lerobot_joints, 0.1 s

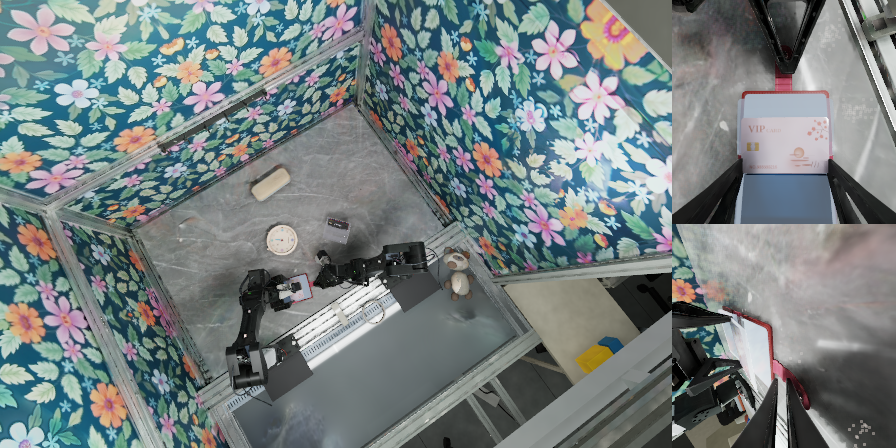R joints 63 91 25 24 -9 83, 139 19 17, 19 71 -68, -20 -65 -73, 10. L joints -24 87 39 -37 32 82, 176 130 28, -15 -50 -85, -95 30 -1, 85. Camera 51 -19 1388, 18 -12 -98, -54 -84 0
{"right_j1.pos": 63.1, "right_j2.pos": 91.1, "right_j3.pos": 24.6, "right_j4.pos": 24.0, "right_j5.pos": -8.7, "right_j6.pos": 82.6, "right_grip.pos": 11, "left_j1.pos": -23.6, "left_j2.pos": 86.7, "left_j3.pos": 39.1, "left_j4.pos": -37.2, "left_j5.pos": 31.6, "left_j6.pos": 81.5, "left_grip.pos": 89}

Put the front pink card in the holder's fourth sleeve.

{"right_j1.pos": 63.0, "right_j2.pos": 93.5, "right_j3.pos": 21.2, "right_j4.pos": 41.5, "right_j5.pos": -8.9, "right_j6.pos": 84.0, "right_grip.pos": 14, "left_j1.pos": -16.4, "left_j2.pos": 93.2, "left_j3.pos": 37.8, "left_j4.pos": -34.6, "left_j5.pos": 44.3, "left_j6.pos": 91.7, "left_grip.pos": 85}
